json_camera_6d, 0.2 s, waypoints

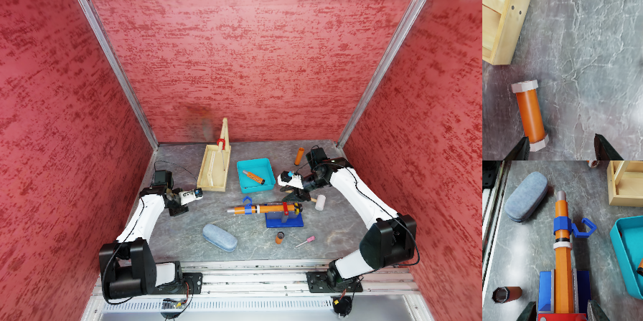R 172 136 774, -72 46 52, -3 -77 64, 42. L -250 195 861, 19 33 92, 34 86 -38, 52. Camera 888, 0 -64 -77
{"right": {"position": [0.172, 0.136, 0.774], "rotation": [-0.697, -0.446, -0.562, -0.028, -0.766, 0.642], "gripper": 0.042}, "left": {"position": [-0.250, 0.195, 0.861], "rotation": [0.923, -0.381, -0.048, 0.336, 0.862, -0.379], "gripper": 0.052}}

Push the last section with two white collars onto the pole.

{"right": {"position": [0.172, 0.136, 0.774], "rotation": [-0.697, -0.446, -0.561, -0.028, -0.765, 0.643], "gripper": 0.043}, "left": {"position": [-0.278, 0.192, 0.856], "rotation": [0.866, -0.488, -0.104, 0.398, 0.801, -0.446], "gripper": 0.052}}
